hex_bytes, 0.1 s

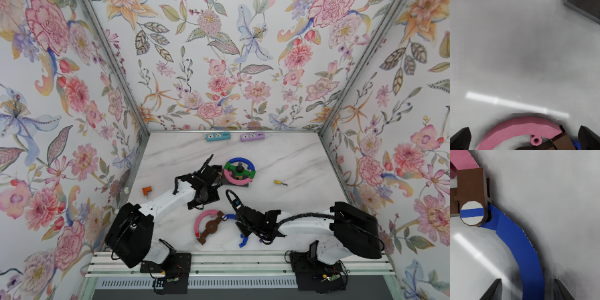R 79 867 289, -34 86 38, 76 1 65, 43. L -92 816 367, 3 97 22, 95 -10 29, 91. Camera 892, 0 77 63, 100 0 0

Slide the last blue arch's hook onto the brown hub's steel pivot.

80080080080080080087E80080080080080080005D
